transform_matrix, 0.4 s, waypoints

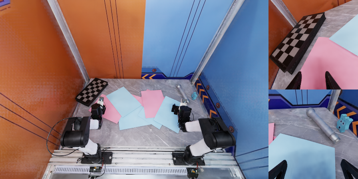R 371 -330 76, 89 -28 -37, -27 -96 7, 93. L 378 360 78, 89 25 -38, 9 -91 -41, 42. Camera -140 54 873, 65 1 -76, 1 -100 0
right matrix: 0.375 -0.269 0.887 0.371 -0.033 -0.960 -0.277 -0.330 0.926 0.075 -0.369 0.076; gripper: 0.093
left matrix: 0.452 0.085 0.888 0.378 -0.328 -0.910 0.254 0.360 0.829 -0.406 -0.384 0.078; gripper: 0.042

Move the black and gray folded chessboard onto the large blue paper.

right matrix: 0.375 -0.269 0.887 0.389 -0.033 -0.960 -0.277 -0.334 0.926 0.075 -0.369 0.105
left matrix: 0.514 0.028 0.857 0.375 -0.571 -0.734 0.367 0.398 0.640 -0.679 -0.361 0.092; gripper: 0.032
